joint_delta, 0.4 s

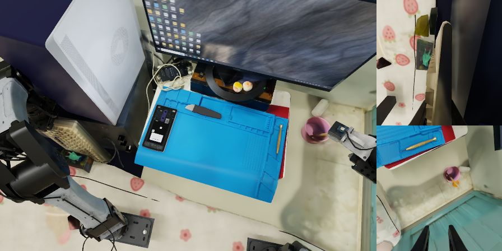R joints -21 78 82 -72 -7 -84, 281 -336 224, 39 -2 -92, 83 -43 36, 26. L joints 44 109 88 -67 -5 -49, 252 514 89, -4 9 -99, 100 5 -4, 27. Camera 43 39 807, 37 7 -93, 19 -98 0

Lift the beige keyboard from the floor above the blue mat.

R500500500500500500501 L496473652365477515473
